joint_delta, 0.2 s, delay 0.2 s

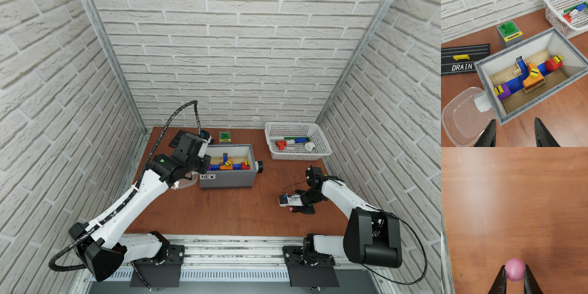R joints -6 74 40 -58 -14 -96, 180 -283 60, -1 24 -97, 100 -1 -1, 19. L joints -35 69 73 -47 -7 -5, 293 129 289, 67 -31 -68, -43 -90 -2, 41. Camera -140 71 865, 65 -1 -76, 0 -100 2

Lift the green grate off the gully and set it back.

R495494507490492491493 L491621587574430452501
